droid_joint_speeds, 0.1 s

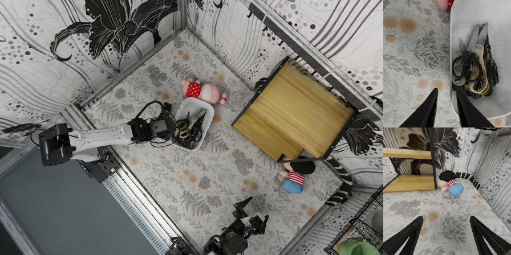R joints 0 86 11 60 4 -3, 357 -319 114, 97 -8 -25, -6 -100 7, 89. L joints -27 89 52 -32 -11 -51, 312 189 76, 41 3 -91, 41 -90 16, 33. Camera 272 -18 997, 13 14 -98, 74 -68 0

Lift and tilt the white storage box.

[0.00, 0.00, 0.00, 0.00, 0.00, 0.00, 0.00, 0.04, 0.17, -0.09, 0.28, 0.01, 0.03, 0.64]
